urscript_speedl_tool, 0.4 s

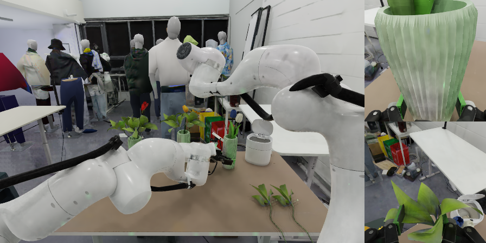R 158 162 1039, 45 48 76, 86 0 -51, 56. L 252 554 971, 84 35 42, 44 0 -90, 72. Camera 606, 0 33 94, 100 1 0

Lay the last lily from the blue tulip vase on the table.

speedl(in_tool([0.002, 0.001, -0.001, 0.01, 0.00, 0.00]), a=5) # right
rq_move(206) # right
speedl(in_tool([0.000, 0.000, 0.000, 0.00, 0.00, 0.00]), a=5) # left
rq_move(139) # left
